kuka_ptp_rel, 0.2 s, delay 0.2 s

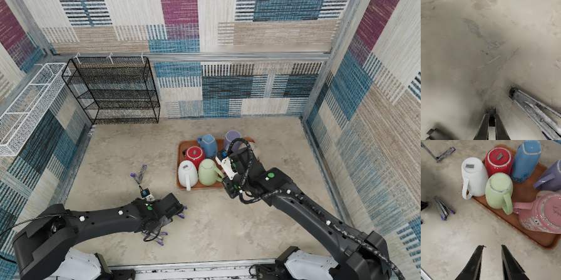R joints 34 68 57 -41 -2 -1, 266 -120 182, 48 38 -79, 59 -81 -2, 24. L joints -53 86 39 -33 -23 -77, 206 142 20, 40 11 -91, 43 -90 8, 7. Camera -123 -58 883, 64 -1 -77, -3 -100 -2

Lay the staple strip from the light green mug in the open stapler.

R: PTP_REL {A1 -0.10, A2 -1.04, A3 -2.79, A4 5.98, A5 -5.32, A6 -2.03}
R: GRIP(28.5)
L: PTP_REL {A1 7.31, A2 0.32, A3 4.93, A4 -4.81, A5 5.17, A6 10.00}
L: GRIP(4.5)
